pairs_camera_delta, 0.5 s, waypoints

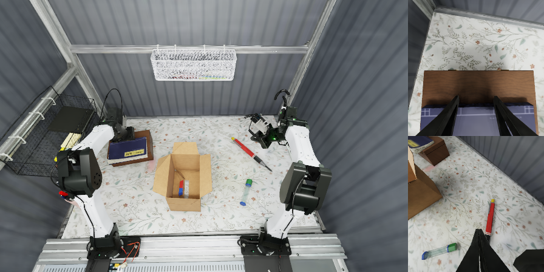R 230 12 863, -57 13 82, 60 -61 51, 0. L -410 5 982, -11 17 98, 98 -14 14, 56. Camera 877, 0 -64 -77

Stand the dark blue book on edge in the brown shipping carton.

R: position x=+0 y=+0 z=+0 rotation rx=+0.1 ry=+0.0 rz=+0.0 | L: position x=+10 y=-16 z=-79 rotation rx=+7.8 ry=-5.4 rz=+30.4 grip=+5
